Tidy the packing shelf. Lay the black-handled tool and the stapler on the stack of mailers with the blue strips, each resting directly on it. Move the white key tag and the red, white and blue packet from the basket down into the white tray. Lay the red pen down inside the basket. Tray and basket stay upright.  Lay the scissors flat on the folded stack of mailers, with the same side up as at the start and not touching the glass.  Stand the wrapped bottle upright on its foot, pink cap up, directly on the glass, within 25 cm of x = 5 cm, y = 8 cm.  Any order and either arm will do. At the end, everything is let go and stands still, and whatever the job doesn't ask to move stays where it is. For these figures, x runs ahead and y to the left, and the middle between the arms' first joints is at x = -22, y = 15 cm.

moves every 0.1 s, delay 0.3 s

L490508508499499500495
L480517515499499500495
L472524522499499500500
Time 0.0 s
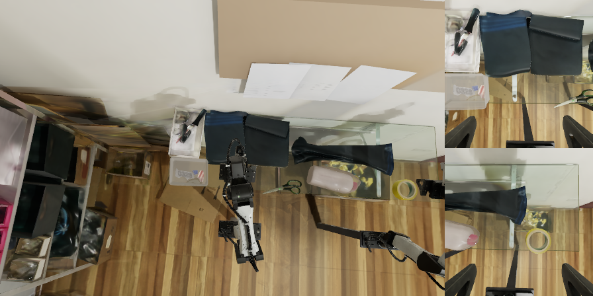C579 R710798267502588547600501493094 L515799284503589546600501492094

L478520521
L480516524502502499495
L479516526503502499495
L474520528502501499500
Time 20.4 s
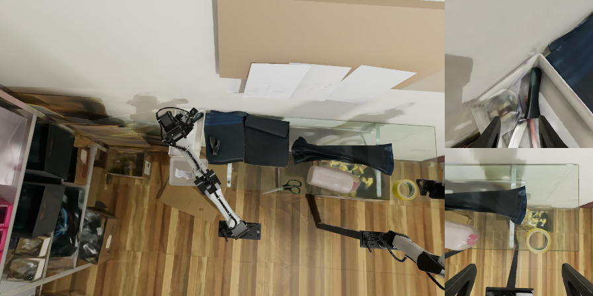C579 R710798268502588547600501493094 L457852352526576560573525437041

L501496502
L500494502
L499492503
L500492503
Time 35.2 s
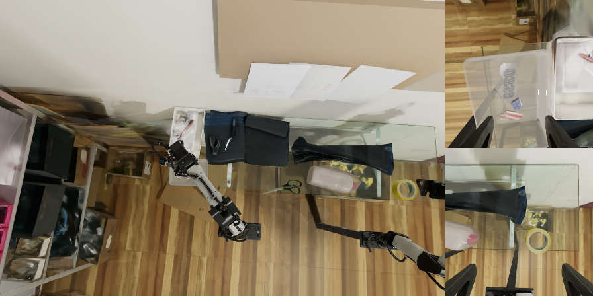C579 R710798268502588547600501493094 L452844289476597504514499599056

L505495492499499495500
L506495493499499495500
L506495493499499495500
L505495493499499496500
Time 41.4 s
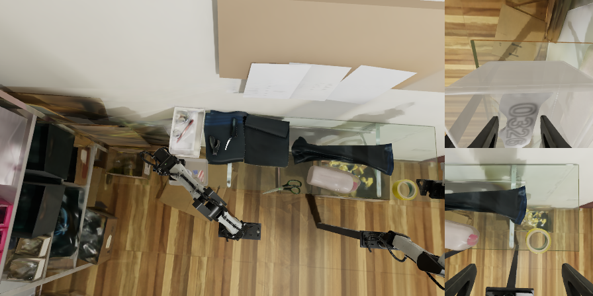C579 R710798268502588547600501493094 L447861285502600500506500600045

L505470492
L502470495
L501470496502500503490
L500472497503500503490
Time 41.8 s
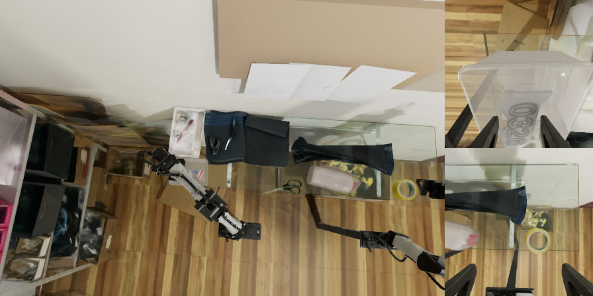C579 R710798268502588547600501493094 L448854284505600498506502600045

L500479498502500503490
L500490498
hold
L500504500
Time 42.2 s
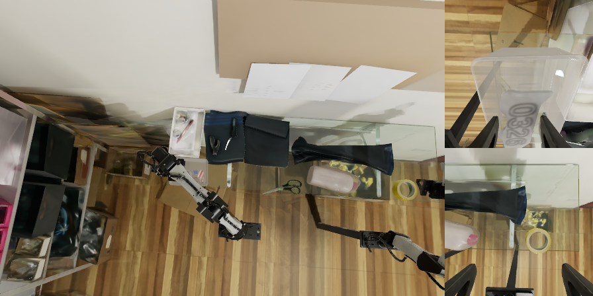C579 R710798268502588547600501493094 L448848283503600500506500600045

L499505501
L499505501
L499504501
L499504501
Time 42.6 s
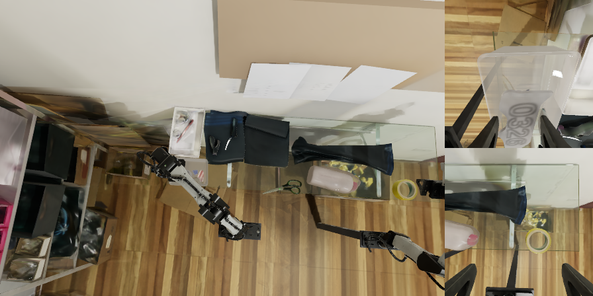C579 R710798268502588547600501493094 L448846283502600500505500600045

L499504501
L499504501
L499504501
L499504501
L501504516500508502490
L503504531500515505490
L503503529500514505490
L505502535501518506490
L503501537501520507490
L498501531501516507490
L501502535501518507490
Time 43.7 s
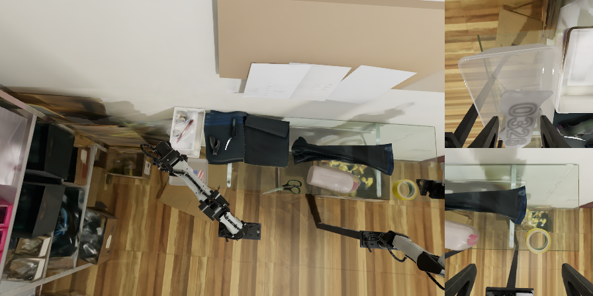C579 R710798268502588547600501493094 L450846289500600500517500599045

L502503538501520508490
L500502531501516507490
L502502535501518507490
L502502538501520508490
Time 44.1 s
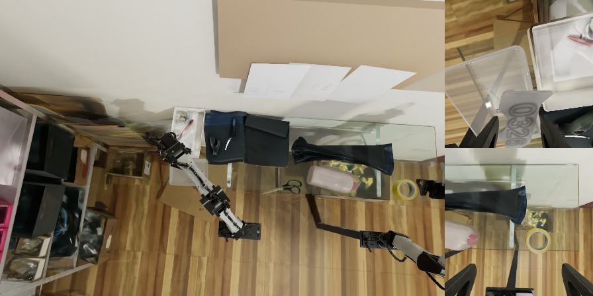C579 R710798268502588547600501493094 L452846299494600501534501594045

L499501531501516507490
L504503534501518506490
L504502537501520507490
L502502530500516506490
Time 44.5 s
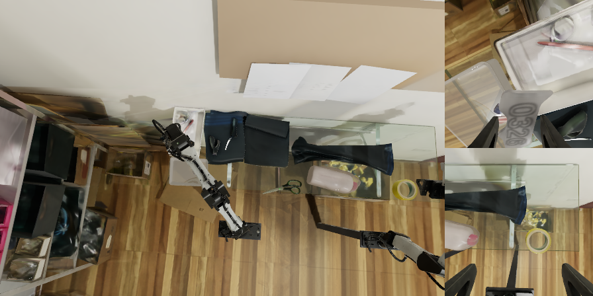C579 R710798268502588547600501493094 L453846310488599505550502586045

L505507527499519506490
L506510525498521506490
L504524521496516504490
L502536518496510502490
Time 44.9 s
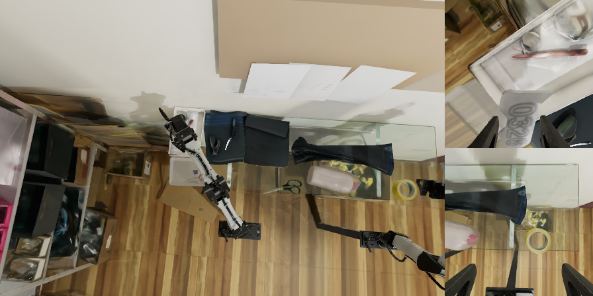C579 R710798268502588547600501493094 L453846320484598510563503577045

L502544514495505500490
L499536512497503500490
L499533509
L499529508499501500490
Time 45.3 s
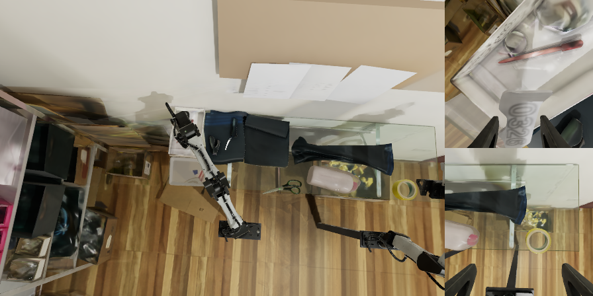C579 R710798268502588547600501493094 L456852325483598507575508566045

L499526507
L500525507
L500525506499501500490
L501523505
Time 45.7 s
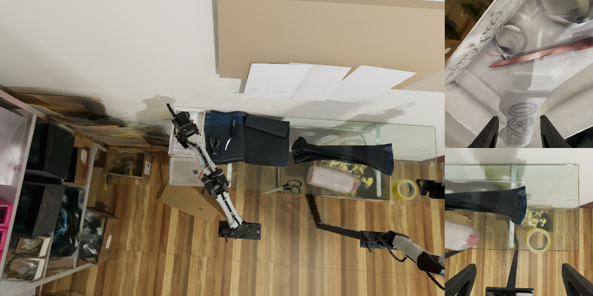C579 R710798268502588547600501493094 L456861325485599504576509565045

L500520506
L500517507
L501518505500501500490
L501520504
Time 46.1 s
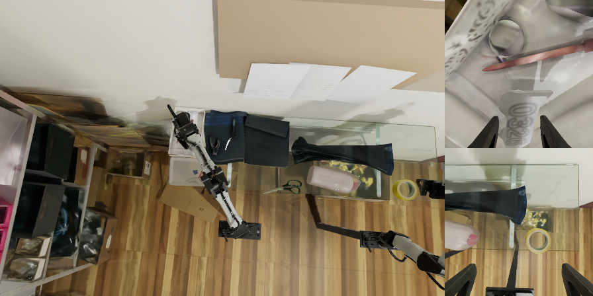C579 R710798268502588547600501493094 L456866325486599502576509565045

L502519503
L502518503
L502515503
L502514503
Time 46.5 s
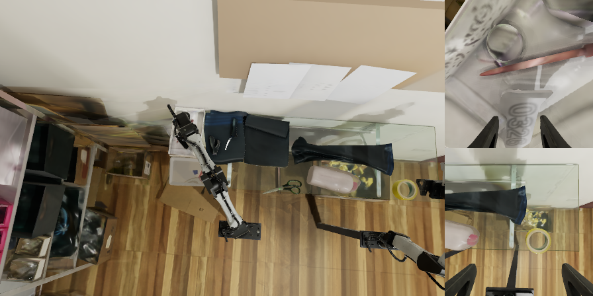C579 R710798268502588547600501493094 L456868326485599503576509565045

L502513503
L502513503
L502512502
L502508502
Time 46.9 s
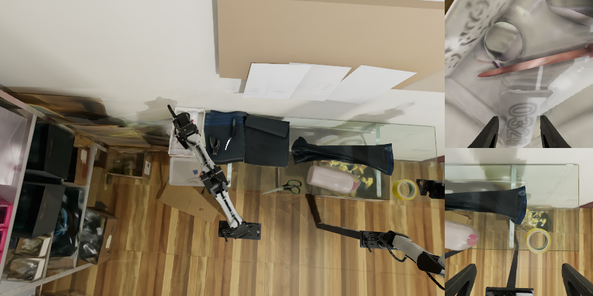C579 R710798268502588547600501493094 L456869326485599503576509565045

L501503501
hold
hold
hold
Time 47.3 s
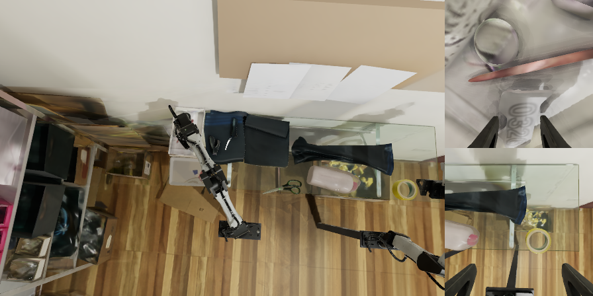C579 R710798268502588547600501493094 L456872327486599502576510564045

L500498500
L500498500
hold
hold
L500498500
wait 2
L500498500500500500514
L500498501500500500511
L500498501500500500509
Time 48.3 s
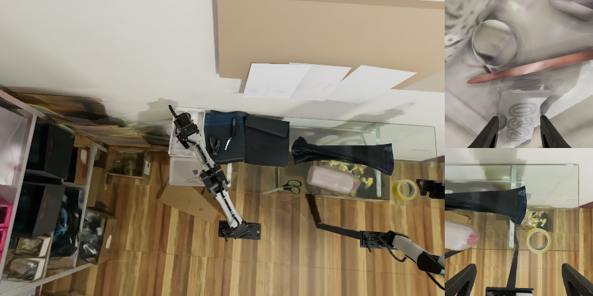C579 R710798268502588547600501493094 L456872327486599503576509564045

L500498501
hold
hold
L501491498500500501500
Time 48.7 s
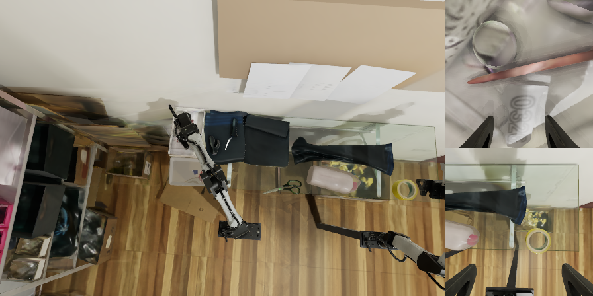C579 R710798268502588547600501493094 L456872327485599503576509564055

L501482498501500501500
L501462498504500503500
L500440499507500505500
L499418499511500507500
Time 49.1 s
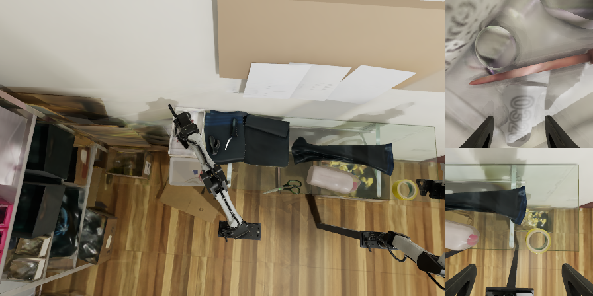C579 R710798268502588547600501493094 L456871328485599504576509564055

L498422501512500507500
L498414500513500508500
L502431489511494506500
L505444478508487504500
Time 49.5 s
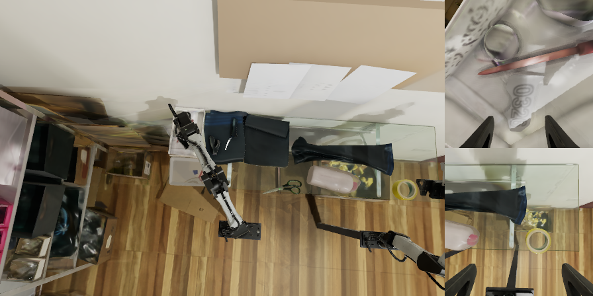C579 R710798268502588547600501493094 L456864327484599506576509564055

L509461466506480502500
L508472462505474501500
L508483460505471500494
L505486463506470501494
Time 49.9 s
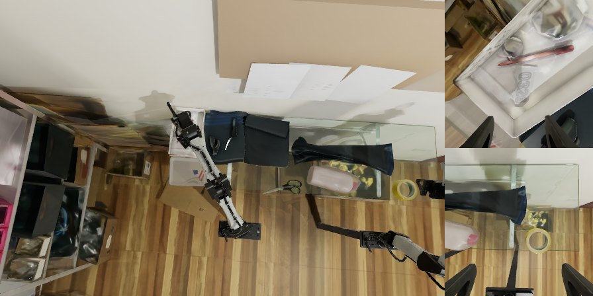C579 R710798268502588547600501493094 L457848326480597513574507566055

L504486463508469502494
L503485464509468502500
L501484463509467503500
L500485462509467503500
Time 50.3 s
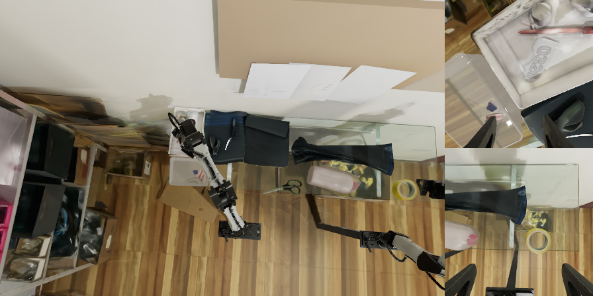C579 R710798268502588547600501493094 L462846312481598504558508581050

L500488463508468503495
L500489467507472503495
L499489473507475503500
L497489482506482503500
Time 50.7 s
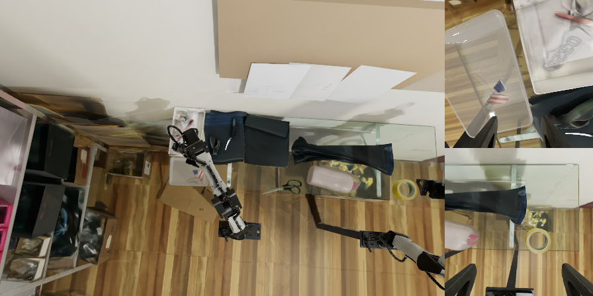C579 R710798268502588547600501493094 L466846300482598500534507594047

L497490484505484503500
L497491484505486503500
L498492482505487503500
L498490483505488503500
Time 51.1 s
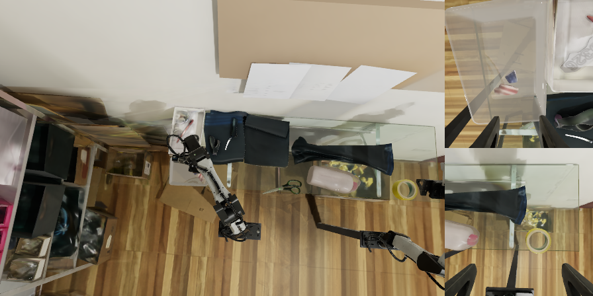C579 R710798268502588547600501493094 L467846292483598497513505599043

L498489486505488503500
L498490487505489503500
L499492485504489503500
L499492485504490503500
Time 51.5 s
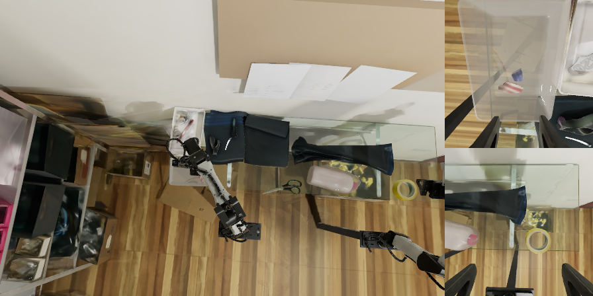C579 R710798268502588547600501493094 L468846288483599496503505600043

L498491488504492503500
L496491491504494503500
L496491493504495503500
L496492493504495503500
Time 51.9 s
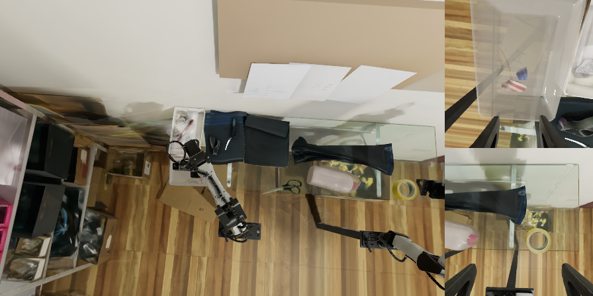C579 R710798268502588547600501493094 L469846286484599495497505600043

L497492493504495503500
L497492493504496503500
L497492495503497503500
L497494499502498502500
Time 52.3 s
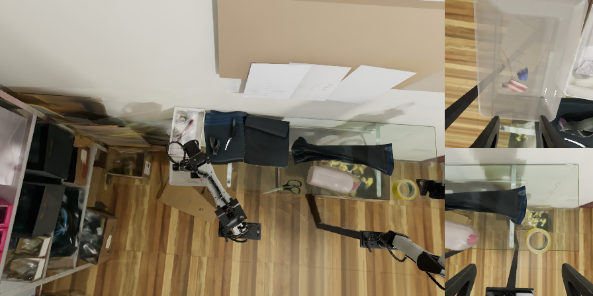C579 R710798268502588547600501493094 L468846285484599495496504600043

L498499500
hold
hold
hold
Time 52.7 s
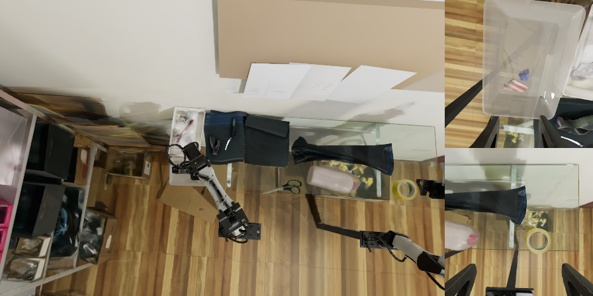C579 R710798268502588547600501493094 L468843284482598498492501600043

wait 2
L494515502500500496500
L489528505501500493500
L485540507501501489500
L490552510500503488500
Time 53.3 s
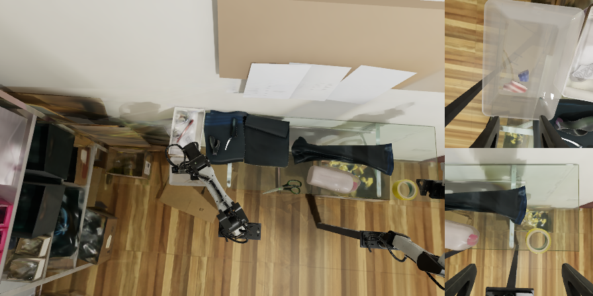C579 R710798268502588547600501493094 L467843284481598498492501600043

L496555511501504489500
L501551511502505491500
L502537511502504494500
L501532511502504495500
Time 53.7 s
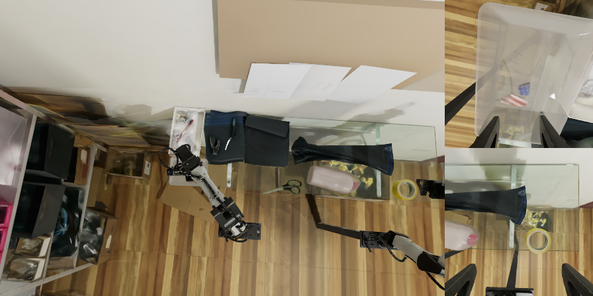C579 R710798268502588547600501493094 L462851283486599497488501599043

L502529509502504496500
L504530506501504496500
L506529504501503495500
L505526505501503496500
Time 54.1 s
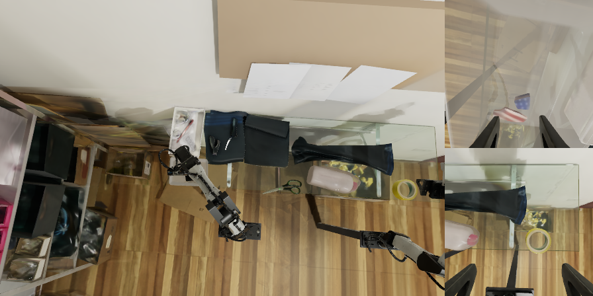C579 R710798268502588547600501493094 L461862285490599498489501599043

L505523505501503496500
L505522504500503496500
L505521504500503495500
L506522503500503495500
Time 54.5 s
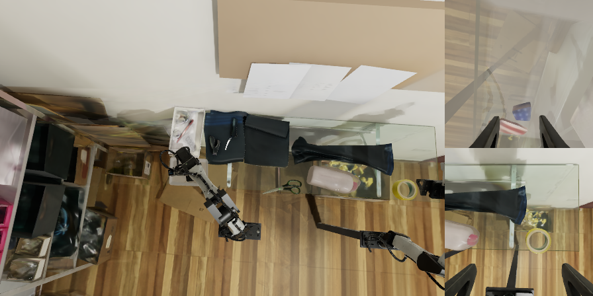C579 R710798268502588547600501493094 L461868285489599499489500599043

L506521502500503495500
L507518502499503495500
L506515502499503495500
L506513502499503495500
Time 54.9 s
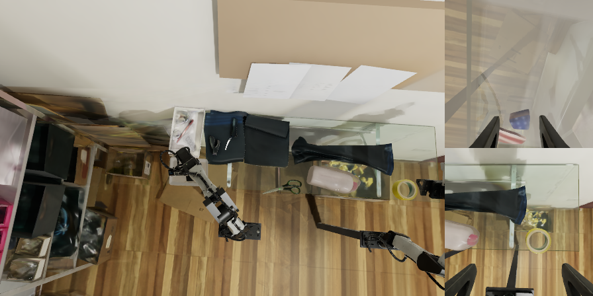C579 R710798268502588547600501493094 L461871285489599499489499599043

L506512502499503495500
L506512502499503495500
L506512502499503495500
L505509502500503496500
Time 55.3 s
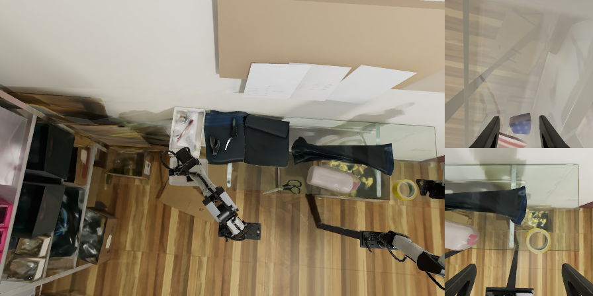C579 R710798268502588547600501493094 L461872285489599499489499599043

L503504503501502498500
L502502503
L502502502
L502502502
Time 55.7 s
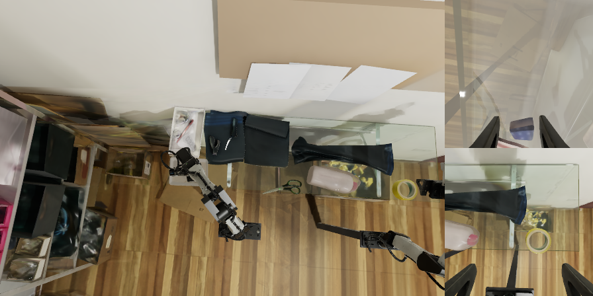C579 R710798268502588547600501493094 L462875285492600498491501600043

L502502502
L502502501
L502502501
L502502500
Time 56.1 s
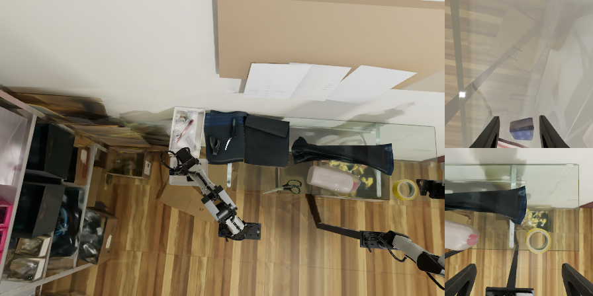C579 R710798268502588547600501493094 L462875285492600498491501600043

L501502499
L501502499
L501502499
L501502499
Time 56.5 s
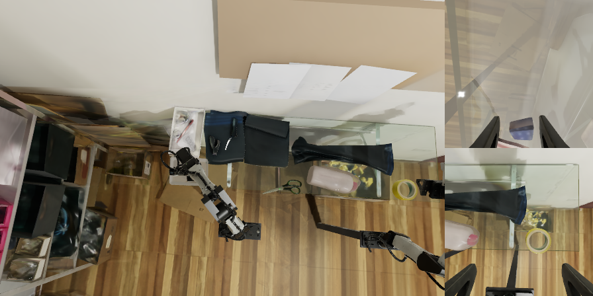C579 R710798268502588547600501493094 L462875286492600499492500600043

L500502498
L500502498
L501502498
L501502499499500499460
L501502499499500499460
L501500497499500499477
L500498497499500500477
L501498497499500500477
L501488498
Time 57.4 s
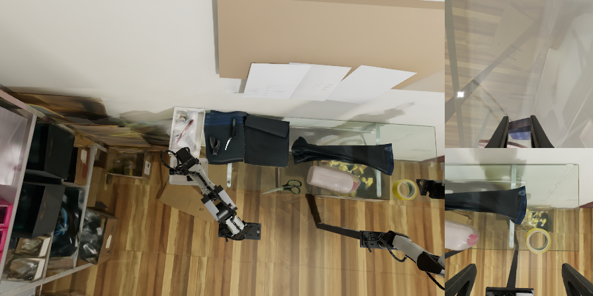C579 R710798268502588547600501493094 L462875286492600500492499600024

L501478498
L501456497
L500434498
L498414499
L499426496
L503421491
L507440487
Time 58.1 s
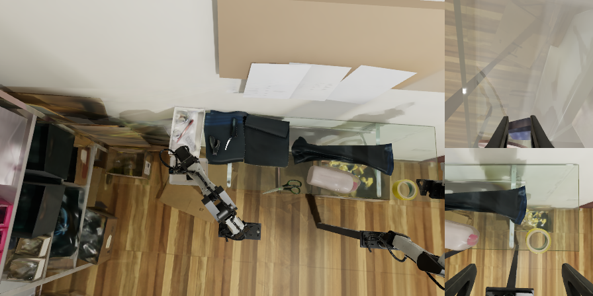C579 R710798268502588547600501493094 L462868287495600499492501600024

L505451489
L506465488
L504469489
L502469493502500503490
